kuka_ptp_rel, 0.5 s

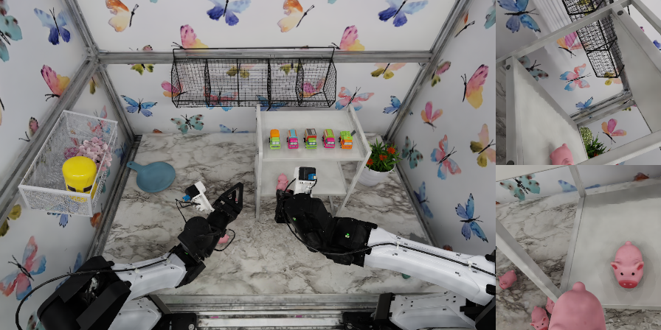R joints 62 73 58 -17 41 40, 271 -37 265, 88 25 -41, 13 -95 -29, 26. L joints -43 72 19 59 -15 -63, 303 95 236, 89 -45 8, -26 -35 90, 54. Camera -126 68 872, 63 -1 -77, -1 -100 1

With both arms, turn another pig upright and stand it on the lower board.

R: PTP_REL {A1 -2.24, A2 -2.40, A3 -7.59, A4 4.63, A5 5.21, A6 -8.71}
R: GRIP(21.0)
L: PTP_REL {A1 9.88, A2 4.02, A3 2.88, A4 -7.68, A5 9.83, A6 17.18}
L: GRIP(54.7)
